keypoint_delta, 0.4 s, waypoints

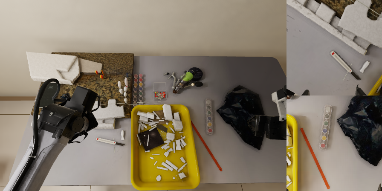R 414 525 191, 1 86 51, 100 0 -2, 92. L -210 616 209, -17 94 29, 83 -2 55, 48. Camera 855, 2 88 48, 100 -2 0

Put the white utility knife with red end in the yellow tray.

L553568528448506476518504431
